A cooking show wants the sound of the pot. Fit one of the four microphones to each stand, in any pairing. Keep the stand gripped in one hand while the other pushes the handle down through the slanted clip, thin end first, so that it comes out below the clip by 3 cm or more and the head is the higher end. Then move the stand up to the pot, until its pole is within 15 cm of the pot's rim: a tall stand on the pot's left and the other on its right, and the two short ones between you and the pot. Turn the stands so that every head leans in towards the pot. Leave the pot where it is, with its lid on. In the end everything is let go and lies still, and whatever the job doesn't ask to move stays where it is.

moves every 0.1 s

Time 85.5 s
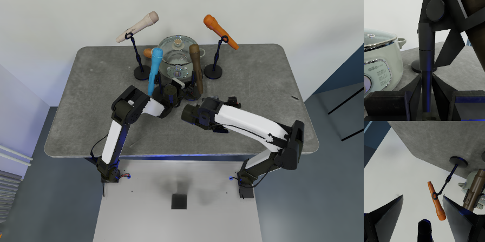C562 R541662362550536579418548530064 L513704416563510577577499436015

L502494500505502495490
L503491500506501495490
L502492500505501495490
L502494500503501496490
L502496500503501497490
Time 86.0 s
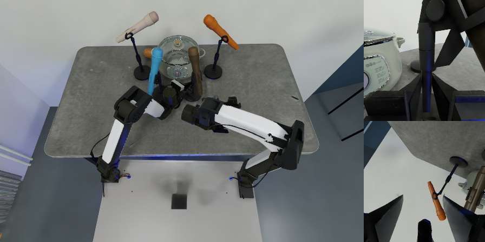C562 R541662362550536579418548530064 L513705416565505576576499435015

L502499500502501498490
L501500500
L501500500501500498528
L501500500500500499528
L501498500500500499522
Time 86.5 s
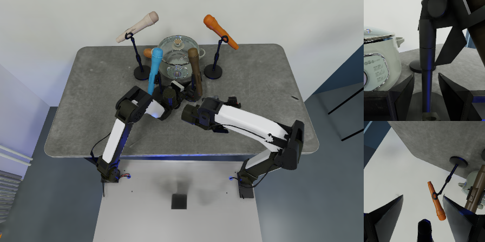C562 R541662362550536579418548530064 L513707416565504576576499435040

L501496500501500499505
L501495500
L500495500
L500496500
L500497500
L500498499
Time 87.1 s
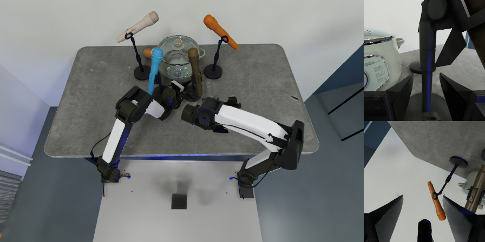C562 R541662362550536579418548530064 L513706416565503576576499435042

hold
hold
hold
L491500489499500500509
L484500481499500500509
L487498486501500499506
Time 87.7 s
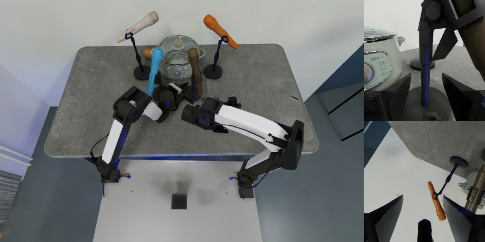C562 R541662362550536579418548530064 L510706412565504576576499435051

L488498489
L488499488
L489498488
L491497490
L492499492
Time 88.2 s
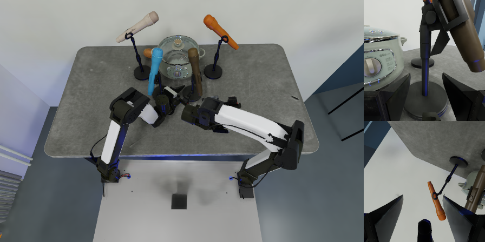C562 R541662362550536579418548530064 L505705406565503576576499435051

L493499494
L494499495
L494499495
L494500494
L495500495
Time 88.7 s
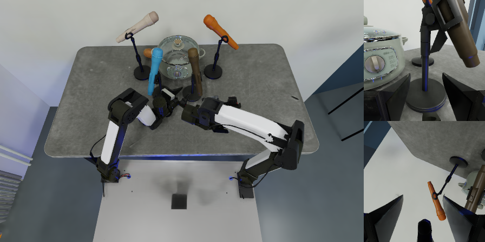C562 R541662362550536579418548530064 L502705404565503576576499435051

L497500498
hold
hold
hold
hold
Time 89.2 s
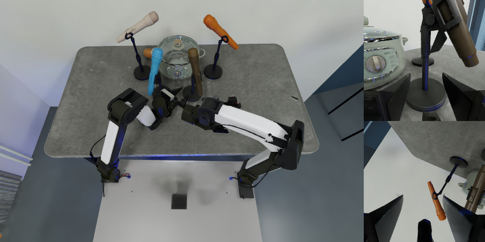C562 R541662362550536579418548530064 L502705403565502576576499435051

hold
hold
hold
hold
hold
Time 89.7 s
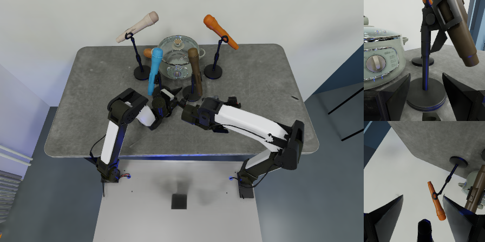C562 R541662362550536579418548530064 L502705403565503576576499435051

hold
hold
hold
hold
hold
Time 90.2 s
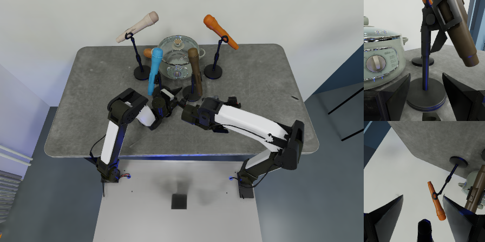C562 R541662362550536579418548530064 L502705403565502576576499435051

done
